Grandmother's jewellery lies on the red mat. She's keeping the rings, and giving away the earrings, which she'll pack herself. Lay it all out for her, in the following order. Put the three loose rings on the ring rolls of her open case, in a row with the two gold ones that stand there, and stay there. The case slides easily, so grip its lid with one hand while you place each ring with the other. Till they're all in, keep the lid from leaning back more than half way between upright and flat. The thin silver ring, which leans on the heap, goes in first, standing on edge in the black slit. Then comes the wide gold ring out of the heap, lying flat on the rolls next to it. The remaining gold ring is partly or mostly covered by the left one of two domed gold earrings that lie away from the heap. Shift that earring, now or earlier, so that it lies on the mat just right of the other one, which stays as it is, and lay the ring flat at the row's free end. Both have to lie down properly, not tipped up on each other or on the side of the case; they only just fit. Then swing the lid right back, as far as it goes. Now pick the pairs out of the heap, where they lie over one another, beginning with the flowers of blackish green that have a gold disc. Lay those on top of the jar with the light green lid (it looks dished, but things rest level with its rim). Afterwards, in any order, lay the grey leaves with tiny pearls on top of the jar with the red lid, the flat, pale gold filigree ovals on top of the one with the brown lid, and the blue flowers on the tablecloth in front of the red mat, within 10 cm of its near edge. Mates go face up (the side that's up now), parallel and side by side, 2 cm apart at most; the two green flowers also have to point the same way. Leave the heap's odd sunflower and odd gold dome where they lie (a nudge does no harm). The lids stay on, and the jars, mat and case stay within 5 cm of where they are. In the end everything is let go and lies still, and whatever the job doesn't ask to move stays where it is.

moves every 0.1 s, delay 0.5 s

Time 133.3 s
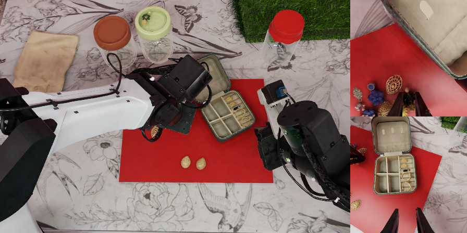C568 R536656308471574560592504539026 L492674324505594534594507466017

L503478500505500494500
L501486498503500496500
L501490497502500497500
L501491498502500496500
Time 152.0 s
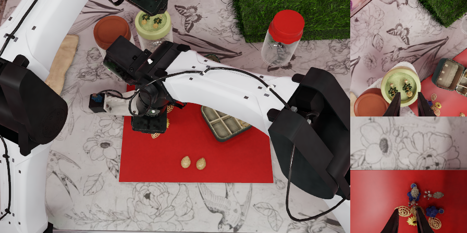C568 R475667316473596501502499600026 L487632366524593530577500437023

R501500506
R502501506
R502502506
R502502505
R501502503
hold
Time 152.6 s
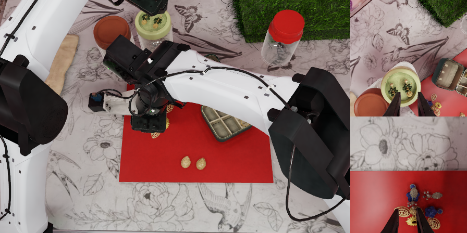C568 R475667316473596502502499600026 L487632366524593530577500437023

hold
hold
R501501499
R501501499
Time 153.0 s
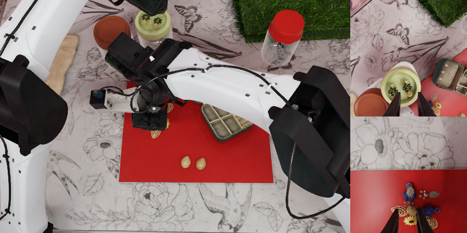C568 R475667318472596503504498600026 L487632366524593530577500437023

R501501499
R501501499
R501501499
R501501499
R501501499
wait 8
R501505499499500499500
R501509499
R501510499499500498500
R500510500
R499508501499500499500
R498506502
R497505502500500499500
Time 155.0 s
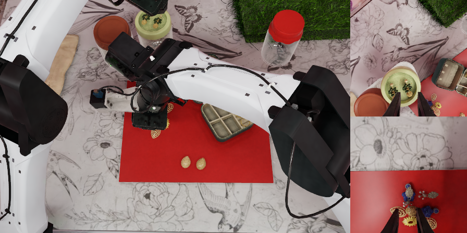C568 R475667318473596502503498600025 L487632366524593530577500437023

R496504502
R496500503
R497499504
R497499504
